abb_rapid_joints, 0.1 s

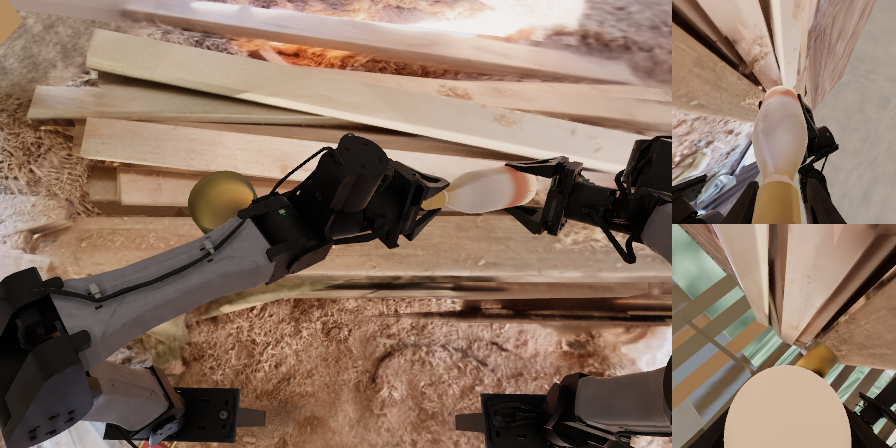R joints -18 89 47 -18 -67 70, 339 -239 138, 46 82 -33, -67 8 -73, 62. L joints -52 92 67 -2 11 -108, 281 -107 216, 38 -80 -46, 53 -21 82, 36. Camera -8 -5 763, 41 6 -91, 2 -100 -5
T_ROB_R: MoveAbsJ [-17.8,88.9,46.8,-18.4,-66.8,69.9], vmax, fine, tool0;
T_ROB_R: g_MoveTo 62.2;
T_ROB_L: MoveAbsJ [-52.0,92.5,67.2,-1.6,11.5,-107.6], vmax, fine, tool0;
T_ROB_L: g_MoveTo 36.4;

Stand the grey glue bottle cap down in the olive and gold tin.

T_ROB_R: MoveAbsJ [-17.8,88.9,46.8,-18.4,-66.9,69.9], vmax, fine, tool0;
T_ROB_R: g_MoveTo 21.9;
T_ROB_L: MoveAbsJ [-52.3,91.2,66.5,-2.6,10.4,-107.7], vmax, fine, tool0;
T_ROB_L: g_MoveTo 36.1;
